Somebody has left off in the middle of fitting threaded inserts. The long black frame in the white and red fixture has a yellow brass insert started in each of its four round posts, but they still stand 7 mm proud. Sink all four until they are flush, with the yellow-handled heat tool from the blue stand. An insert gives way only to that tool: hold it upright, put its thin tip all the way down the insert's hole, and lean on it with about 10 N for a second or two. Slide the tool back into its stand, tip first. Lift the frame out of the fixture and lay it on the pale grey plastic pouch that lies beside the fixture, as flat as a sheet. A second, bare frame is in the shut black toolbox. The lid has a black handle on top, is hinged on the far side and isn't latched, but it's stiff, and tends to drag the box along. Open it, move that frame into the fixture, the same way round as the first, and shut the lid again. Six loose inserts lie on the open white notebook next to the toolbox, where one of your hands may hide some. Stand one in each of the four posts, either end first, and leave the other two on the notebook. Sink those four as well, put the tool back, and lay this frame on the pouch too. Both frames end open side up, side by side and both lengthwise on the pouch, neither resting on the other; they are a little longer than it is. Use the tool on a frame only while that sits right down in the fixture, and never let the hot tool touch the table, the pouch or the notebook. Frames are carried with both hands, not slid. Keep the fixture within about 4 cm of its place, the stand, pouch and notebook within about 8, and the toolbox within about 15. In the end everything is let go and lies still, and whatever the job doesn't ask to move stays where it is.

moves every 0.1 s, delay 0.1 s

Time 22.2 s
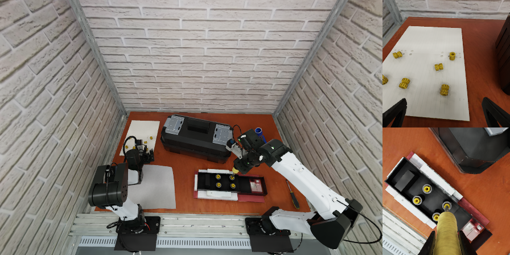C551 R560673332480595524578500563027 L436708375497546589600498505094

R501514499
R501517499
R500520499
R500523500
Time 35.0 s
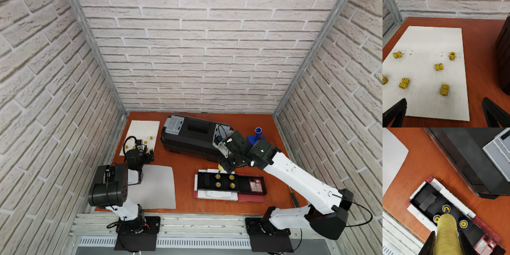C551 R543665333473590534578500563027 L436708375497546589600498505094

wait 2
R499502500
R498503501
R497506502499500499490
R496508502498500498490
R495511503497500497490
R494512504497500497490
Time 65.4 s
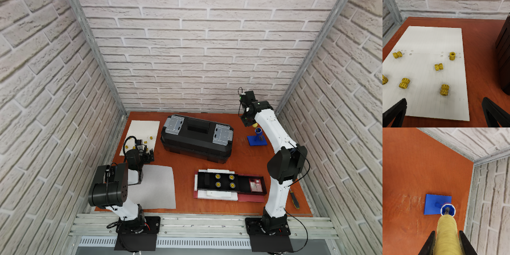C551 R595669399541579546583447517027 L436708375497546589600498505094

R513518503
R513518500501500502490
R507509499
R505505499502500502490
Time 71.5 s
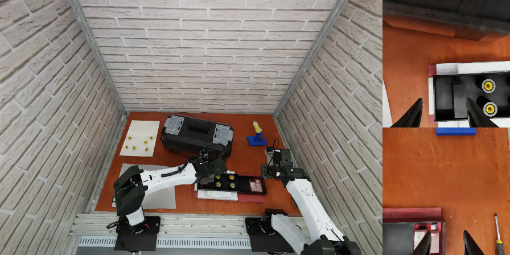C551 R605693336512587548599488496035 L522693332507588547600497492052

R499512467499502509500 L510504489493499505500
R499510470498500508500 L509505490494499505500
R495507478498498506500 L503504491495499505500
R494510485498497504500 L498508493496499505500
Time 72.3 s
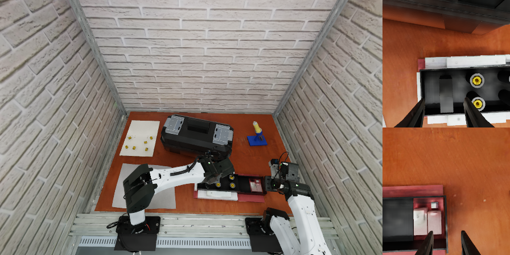C551 R605701323504589545600499492031 L528694330506591541600498492048

R499505500 L496513495498499504500
R499504501 L496513495498500504500
R499503501 L494514495498499505500
R499500502 L493514495498499505500
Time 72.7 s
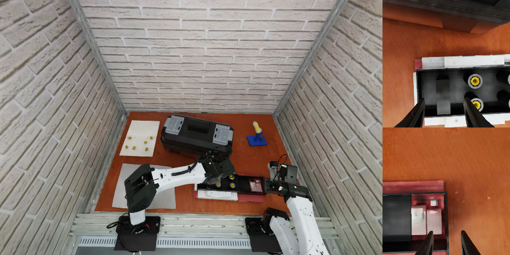C551 R605704322504589545600500492031 L529695330506591541600497492048

R499498503 L492512495498499505500
R500496503 L492511495498500505500
R500496503 L492510495498500505500
R499496503 L491509495498500506500
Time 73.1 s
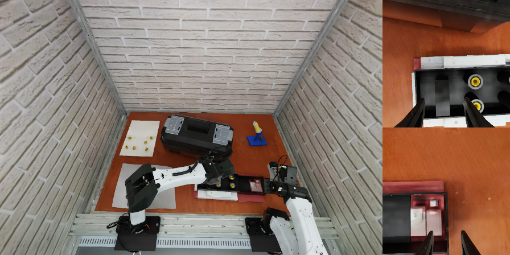C551 R605705322504589546600499492031 L529696330506591541600497492048

R499496503 L492508496498500505500
R499497502 L493506497499499504500
R500498502 L495503498
R499498501 L497501499
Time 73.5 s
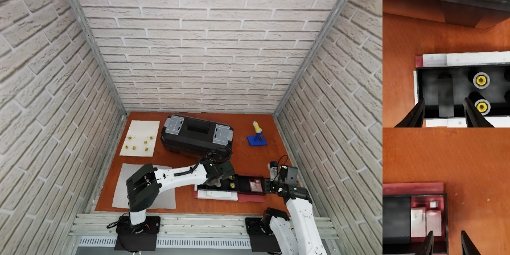C551 R605704323504588547600499493031 L528699329503592540600500492048

hold
hold
hold
hold
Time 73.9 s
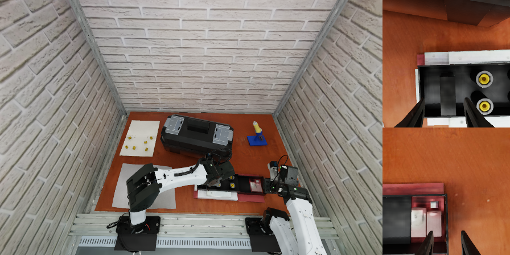C551 R605704323504588548600499493031 L527699328502592539600501493048

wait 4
R501508501 L501507500
R501515502 L502514500
R501520503500499501500 L503519499500499500500
R500520502 L504517499
R500516502 L505512500
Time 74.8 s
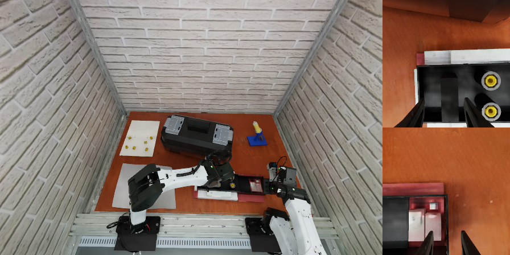C551 R605707323504588548600500493031 L527703328500592539600503493048

R500513502 L505509501
R501513501 L504509501
R501513501 L503510501
R501514500 L503510501
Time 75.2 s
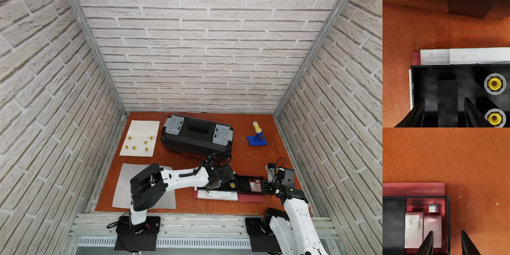C551 R605711324503588548600500494031 L527706328500592539600502494048

R500514500 L503510501
R500511499 L503507501
R500508499499500500495 L502504500500500498495
R501505499499500500495 L502502501500500498495
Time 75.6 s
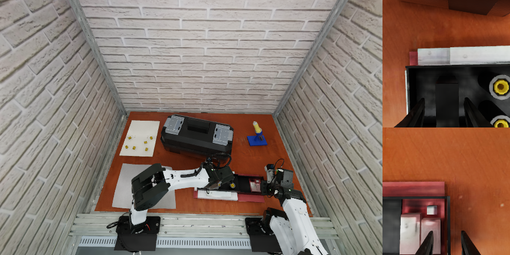C551 R605713324503587548600500494030 L527709328500592539600502494047

R500506499 L502501500
R500506498 L502500500
R500506498
R501505498
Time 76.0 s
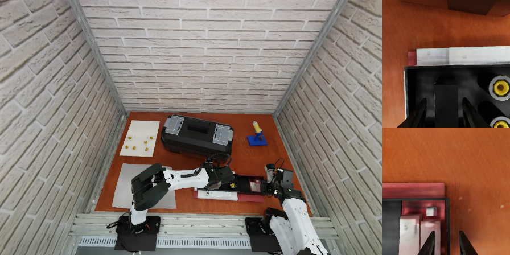C551 R605713324503587548600500494027 L528709328501592539600502494044

R501503498
hold
R500500499500500500473 L501499500500500500460
R500500499500500500473 L500499500500500500460
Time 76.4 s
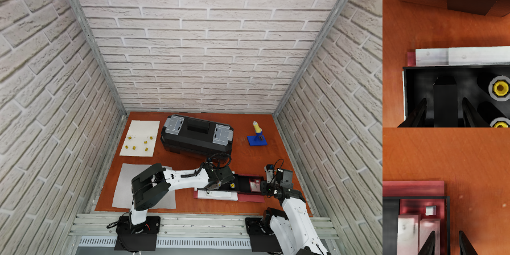C551 R605714324503588548600500494010 L528709328502592540600501494022

R500500500500500500491 L500499500500500500478
L499499500500500501478
L499499500500500501478
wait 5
R500485500 L499485500
R500471500 L499471500
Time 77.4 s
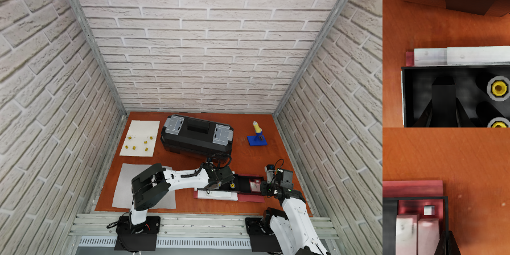C551 R605714324503588547600500493003 L528709328502592539600501494023

R497454501 L496454501
R494442503 L493442503
R484450504 L483452504
R475465504501500499498 L474466504502500499490
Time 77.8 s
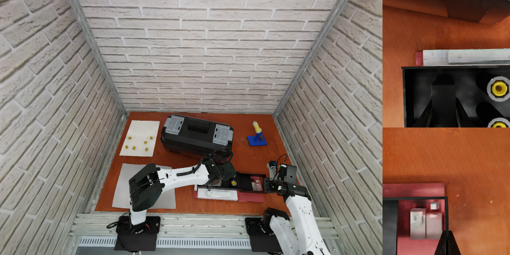C551 R604701324503589546600500494003 L527696328501592538600501495023

R470482502 L469484503
R471489503 L470494504
R472491505501501497498 L472498506502502497490
R471489508503501496498 L471498509502502496490
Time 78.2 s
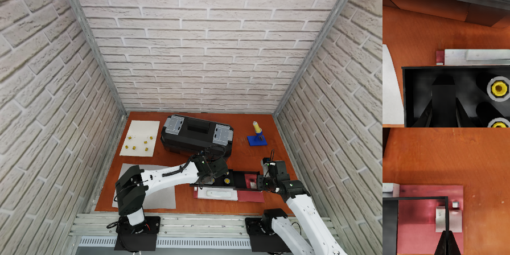C551 R594699324501589545600501496003 L517693327499593537600503496023

R467488510504501496498 L467498511503502496490
R464487512504501496498 L464496512504502496490
R461487513505501497498 L461496513504502496490
R460488513505501497498 L460496513505502496490
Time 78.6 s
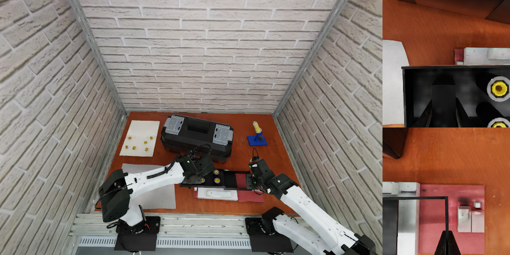C551 R581699326501590544600500497003 L504694327500593536600501498023

R466490510505502497498 L467496513505503497490
R467490510504502496498 L467496512505502497490
R465490510504501496498 L465496512505502496490
R462490511504501496498 L461498511505502496490
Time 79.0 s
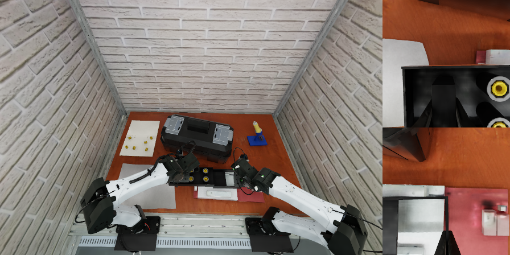C551 R566698328502590544600499498003 L489694329500594535600500499023

R474491509505501496498 L474496511505503497490
R475491508504502496498 L475496511505503497490
R473491508504502496498 L472497511504503497490
R467492509504501496498 L466499510504502497490
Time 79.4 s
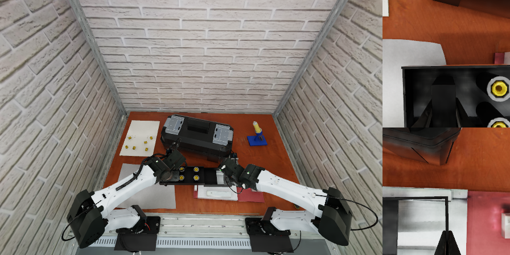C551 R555698330502590544600498499003 L478694331501594535600499500023

R464492509504501496498 L463498510505502497490
R464492509504501496498 L463498511505503497490
R473491508504502496498 L472498510505503497490
R472492508504502496498 L472498511505504497490
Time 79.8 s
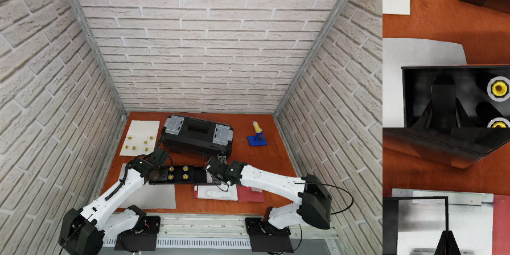C551 R542698332502590544600498501003 L465695331502594535600498501023

R471491507504502495498 L470498512505504497490
R478492507505502496498 L478498511506503497490
R477492507505502496498 L477497511506504497490
R475492507505502495498 L474498513506503497490
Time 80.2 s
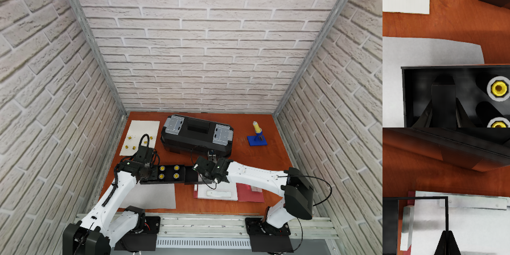C551 R532698333502590543600497502003 L455696332503594534600496502023

R464491510505502495498 L465498514507503497490
R462492510506502495498 L462498514507503497490
R462492509506502496498 L463498515508504497490
R462492509506503496498 L463497517508505498490
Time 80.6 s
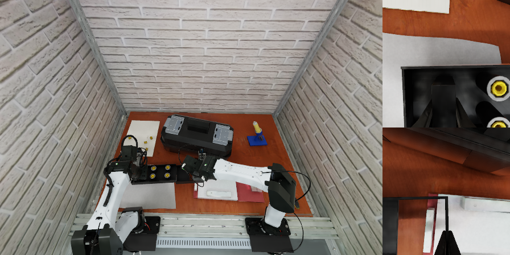C551 R520698335503591542600495504003 L442696332504594533600495504023

R474492508506503496498 L476495517508505498490
R473491509507503497498 L475493519509505498490
R469490510508504497498 L470490520509504499490
R461490512508503498498 L461490520510504500490
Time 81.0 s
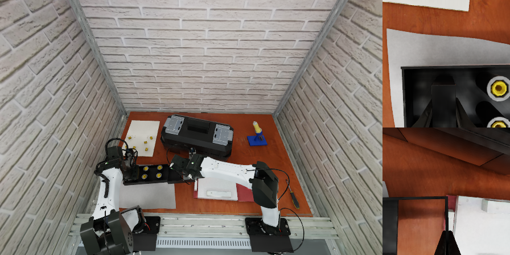C551 R508698337505591541600492505003 L431699332506595531600492506023

R459492511508503498498 L460491520510504500490
R464499509508503498498 L465497519510505500490
R468505508508504498498 L469503519509505500490
R478516506507504498498 L480513518509505500490
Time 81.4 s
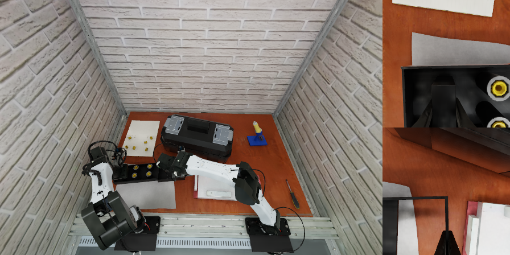C551 R495699339506591542599491506003 L418701334507594532599491507023

R487521505507503499498 L488518517509505500490
R494522505507503499498 L495519515510504500490
R496521504507502498498 L498518514509503500490
R495516505508502499498 L497512514510503501490
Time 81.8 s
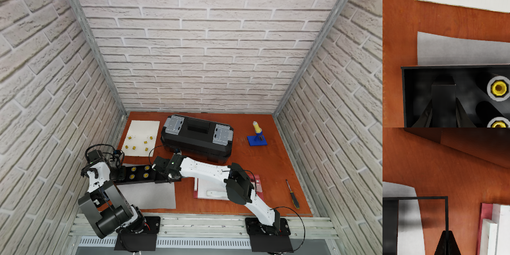C551 R492705339507591541599490505003 L415708335508595532599490506023

R496514506508502500498 L497508515510503501490
R496513506508502500498 L498507514509503501490
R497511505507502499498 L499506513509503501490
R497510505507502499498 L499506513508503500490
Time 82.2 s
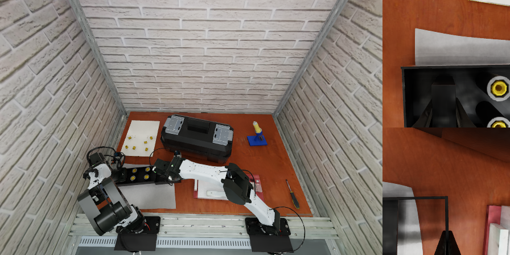C551 R492710339507590542599490505003 L415712335507594533599490506023

R498510505507502499498 L500505512508503500490
R497511505507502499498 L499505512508503501490
R498510504506502499498 L500506511508503500490
R499508503505502498498 L501506510507503500490
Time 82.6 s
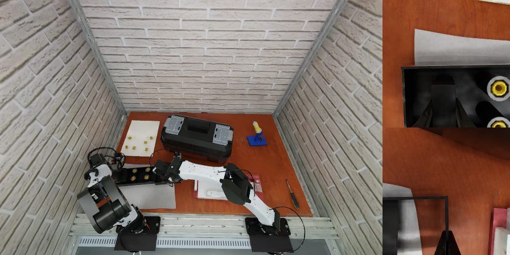C551 R491712340506590544599491505003 L414714336507594534599491505023

R500508502504502498498 L502505508506503500490
R500508500504502498498 L502505507505503500490
R500508500503502498498 L502505506505502500490
R500507500503502498498 L502504506505502500490
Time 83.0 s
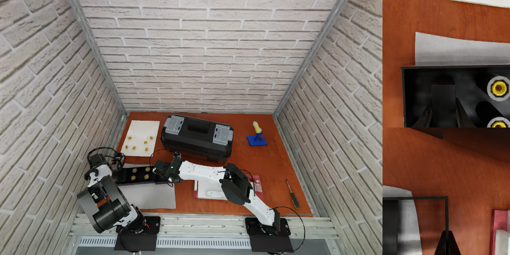C551 R491712341506589545599491504003 L414714337507593536599491505023

R500507500503502498498 L502504506505502500490
R500507499503502498498 L502504505504502500490
R501507499 L502504504504502499490
R501506500 L502504503503502500490
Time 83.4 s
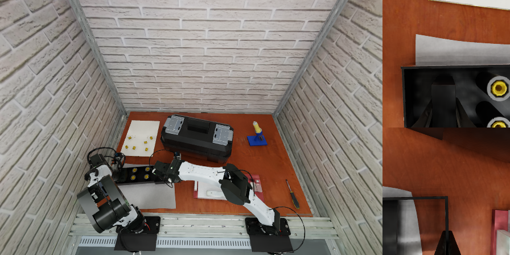C551 R491712341507588547599491503003 L414714337507593537599491504023

R501506500 L502504502
R501506500 L502503502
R501506499 L502503501
R501506499 L502503501
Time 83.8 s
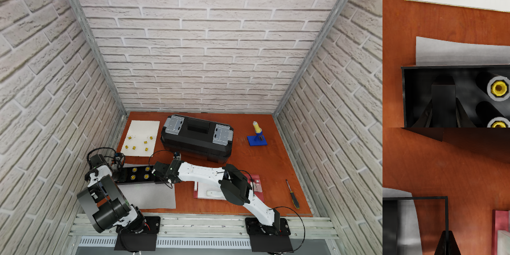C551 R491712341507587548599490503003 L414714338507592539600491504023

R502506499499500499514 L502503501501501499508
R501505499499500499510 L502503501
R502505499499500499507 L502503501
R504501499 L502503501
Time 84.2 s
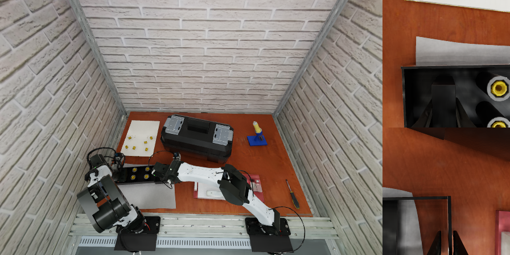C551 R490714341507587548599490503013 L414714338507592539600491504023

R503497500 L502503501
R503496500 L502503501
R503496500500500500512 L502503501501501499517
R503496500500500500512 L502503501501501499517
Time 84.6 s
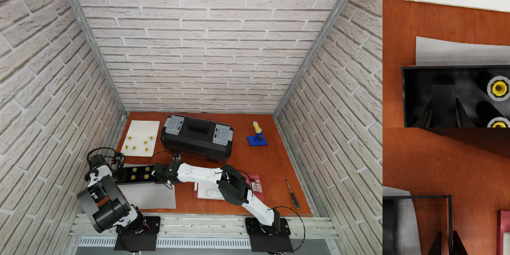C551 R491715340508588548599489503015 L414715338507592538599491504026

R502479501500500500511 L502483502501501500515
R500461501 L500460504502501501505
R500444504502498501500 L503444507504503503500
R502435507503496500500 L507438510506505505500
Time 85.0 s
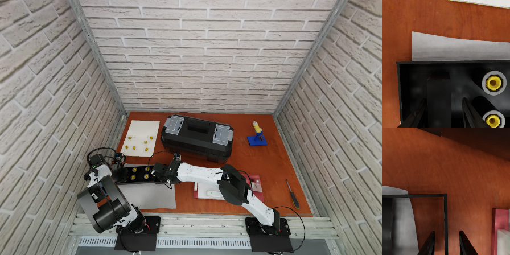C551 R491712340509588547599488503028 L415711337509593537599489503043

R511438510504492496500 L517456508506510508500
R516441514506488492500 L524474505506514510500
R522448518509484489500 L526486506507517513500
R522452522511481488500 L526491507509519515500
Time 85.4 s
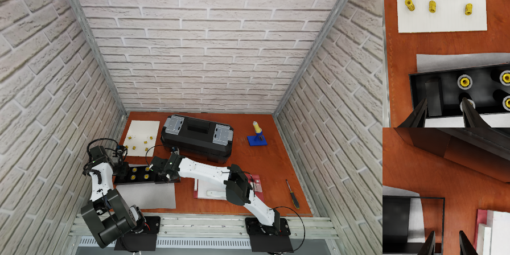C551 R491698341508586550598485510028 L420699340505590543600498492043

R524454526512480488500 L524491511511519517500
R524457528513480487500 L522489515513519518500
R520458529514479488500 L520487518514519518500
R518459528514478488500 L519486520515519518500
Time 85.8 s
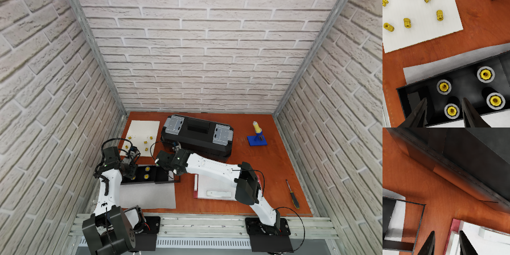C551 R499688346509581557592471526028 L430699342503588548595512471043

R517459528514478489500 L519486520515519518500
R516458530514478489500 L520485520516519518500
R515459530515478490500 L521484520516519519500
R515460530515478490500 L521483521517518518500
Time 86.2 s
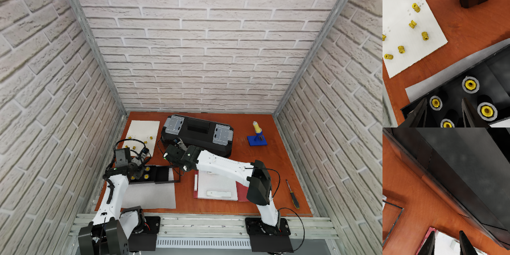C551 R507680353506574567579456543028 L440698345502582557581532451043

R514463529515478490505 L521483522517518518500
R511464528515478490505 L521483522517518518500
R510466528515478491507 L522482522517518518500
R509467527515478491505 L522481522518518517500
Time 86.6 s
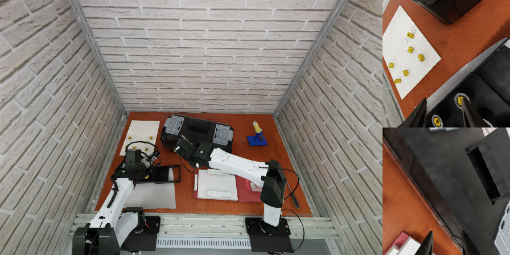C551 R513675359501569573564444552033 L447698348503577563565547440043

R509467527515478491507 L523480522518518517500
R508467527515477492505 L523480522518519516500
R507468526515477492507 L525480523518519516500
R506468525515476493505 L525481522518519516500
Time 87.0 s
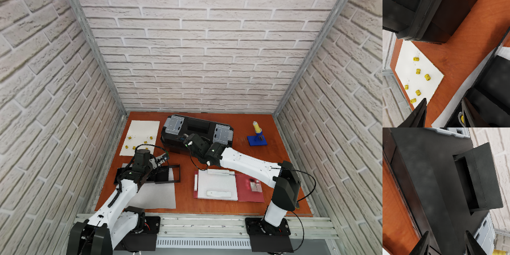C551 R519672365495562578545431557041 L456697352506570571542563434043

R505467525515476493506 L527481522518519516500
R504467525515476493500 L527480522518520516500
R501469526515477494506 L527479521518519515500
R498473525514479495505 L525479520517518514500
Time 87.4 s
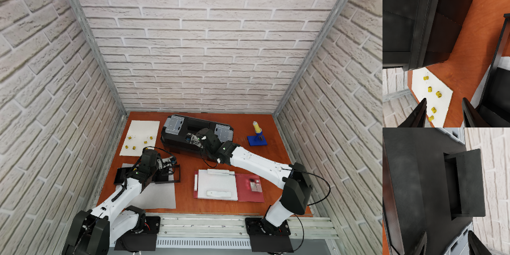C551 R525669372486557581525423559048 L464696356512564576516574435043

R495476520512482497500 L520480517515514510500
R491480517509487500500 L516481515513511508500
R489482515508491503500 L513482513512509506500
R489484515507494504500 L512483511511507504500
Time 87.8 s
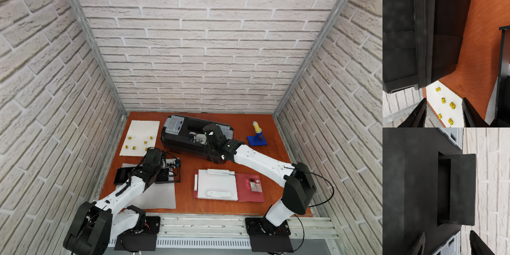C551 R526667377479554582511418557052 L470695359517559579497580441043

R490487516506496504500 L511483510510506503500
R490490517505497504500 L510484509509505502500
R490491517504497504500 L509486509508505502500
R490489518505498505500 L509486509508505502500
